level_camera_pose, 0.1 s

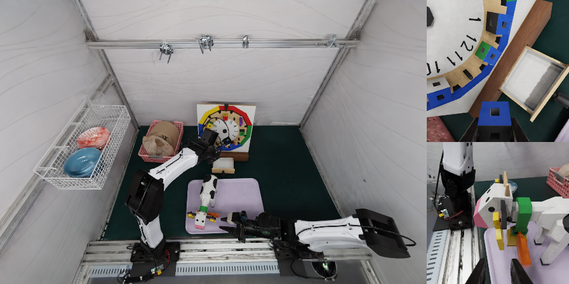R 40 735 191, -94 27 20, 20 -2 98, 27. L 6 717 535, 28 77 58, 49 40 -77, 25. Camera 881, 0 77 64, 100 0 0
R510684298406527520520498598027 L502679384528577558549540423025

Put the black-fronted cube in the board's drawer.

R510684298406527520520498598028 L503696381517594530512528405015
